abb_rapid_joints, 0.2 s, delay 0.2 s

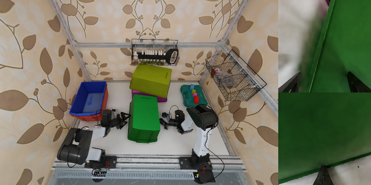R joints 15 117 25 59 -54 -28, 292 -84 19, 27 91 -30, 96 -28 2, 0. L joints -9 77 17 24 41 -64, 276 149 74, 49 -74 -45, 26 -37 89, 80. Camera -146 47 888, 65 2 -76, 1 -100 -1
T_ROB_R: MoveAbsJ [15.0,116.6,25.3,59.4,-53.5,-28.0], vmax, fine, tool0;
T_ROB_R: g_MoveTo 0.0;
T_ROB_L: MoveAbsJ [-9.2,77.3,17.0,24.1,40.6,-64.5], vmax, fine, tool0;
T_ROB_L: g_MoveTo 80.4;

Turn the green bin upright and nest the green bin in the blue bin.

T_ROB_R: MoveAbsJ [16.4,116.5,24.1,59.1,-55.5,-27.4], vmax, fine, tool0;
T_ROB_L: MoveAbsJ [-11.0,76.3,15.6,26.8,42.5,-65.8], vmax, fine, tool0;
T_ROB_L: g_MoveTo 94.1;
